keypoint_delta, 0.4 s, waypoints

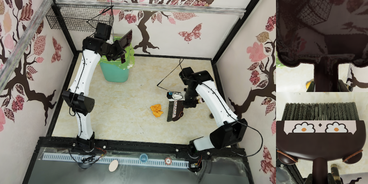R 286 781 377, 8 100 -3, 21 2 98, 21. L -74 644 624, 49 72 49, 75 -63 18, 29. Camera 983, 2 86 51, 100 -2 0

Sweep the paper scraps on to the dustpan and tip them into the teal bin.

R500500500505500522496499480 L496514424468539474508485510
